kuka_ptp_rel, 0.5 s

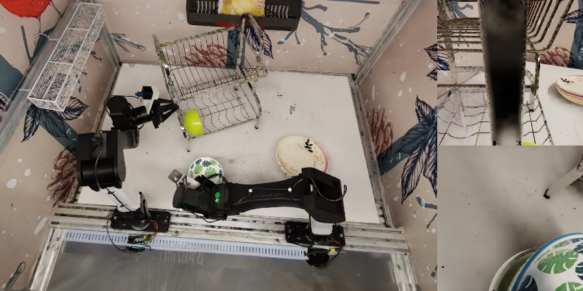R joints 89 106 73 -26 37 16, 115 126 108, 60 38 -71, 76 -56 34, 10. L joints 12 93 36 60 77 -3, 358 214 215, 43 -90 0, -90 -43 1, 18. Camera -176 32 951, 47 2 -88, 7 -100 1

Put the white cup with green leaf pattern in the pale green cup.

R: PTP_REL {A1 0.01, A2 0.25, A3 -0.24, A4 0.32, A5 0.02, A6 0.01}
R: GRIP(0.0)
L: GRIP(0.0)
